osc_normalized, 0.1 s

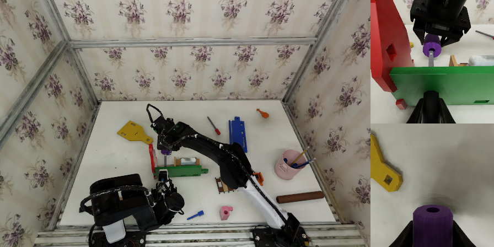R 404 140 48, 40 22 -89, 4 -97 -23, 47. L 237 138 44, 97 3 -26, 3 -100 0, 20. Camera -149 59 875, 64 -2 -77, -2 -100 0

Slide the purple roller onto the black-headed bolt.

[0.002, 0.002, 0.001, 0.000, 0.000, 0.000, 0.29, 0.000, 0.000, 0.000, 0.000, 0.000, 0.000, 0.84]
